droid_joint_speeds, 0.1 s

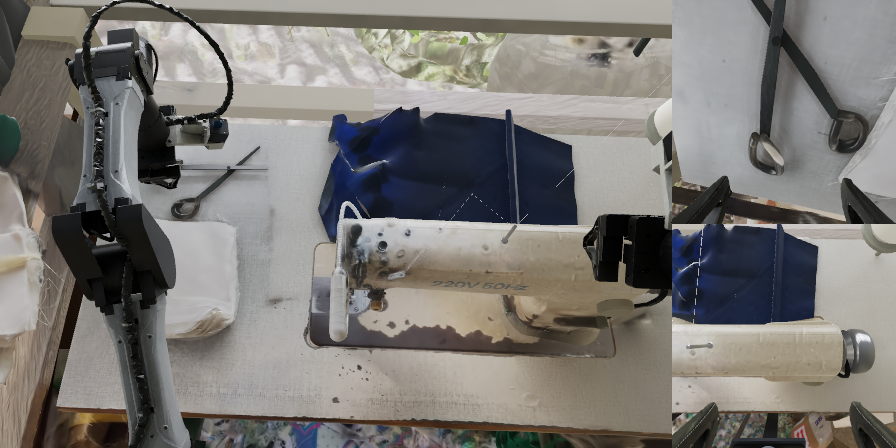R joints -12 77 98 -84 -5 -11, 274 -271 316, 47 0 -88, 1 -100 1, 93. L joints 12 152 152 -87 0 89, 500 336 70, 6 0 -100, -97 -22 -5, 80. Camera 48 35 822, 42 2 -91, 4 -100 0

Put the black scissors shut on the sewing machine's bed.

[0.00, 0.00, 0.00, 0.00, 0.00, 0.00, 0.00, -0.22, 0.17, 0.14, -0.07, -0.03, -0.75, 0.08]
